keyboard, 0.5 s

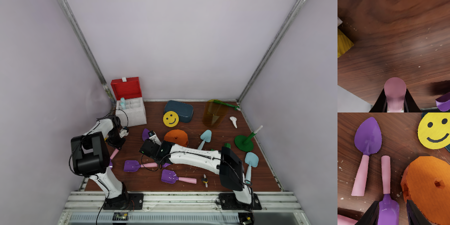R -56 692 309, -7 79 62, 88 -24 40, 37. L -337 755 329, -9 98 -18, 93 2 -36, 24. Camera 800, -1 77 64, 100 1 0

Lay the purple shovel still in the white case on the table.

L> a1 f13 x24
